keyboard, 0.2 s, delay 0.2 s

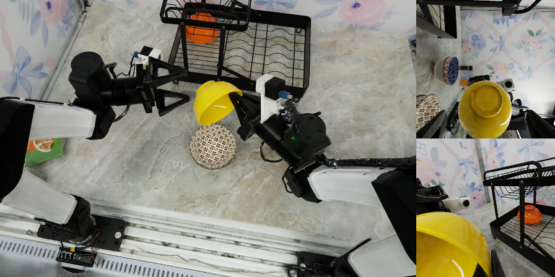R 58 527 350, -67 -3 74, 73 18 66, 5. L -60 515 367, 99 0 11, 0 -100 1, 91. Camera 718, 0 91 42, 100 0 0

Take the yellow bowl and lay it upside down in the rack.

R> x5 L> d17 r1 s2 i2 q2
